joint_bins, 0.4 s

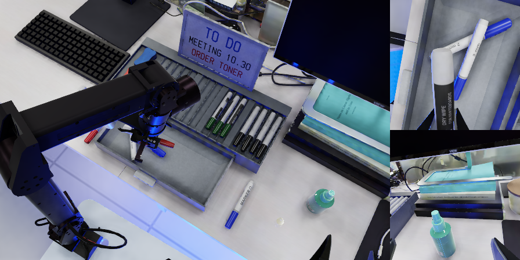R joints 12 1 1 -2 1 10, 241 -256 164, 98 19 -8, 18 -97 -17, 88. L joints -23 93 79 -80 -14 -126, 267 237 127, -5 25 -97, 98 20 0, 14. Camera 25 -26 867, 38 21 -90, 48 -88 0

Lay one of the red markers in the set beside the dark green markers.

128 128 128 128 128 128 255 127 132 132 132 126 145 0
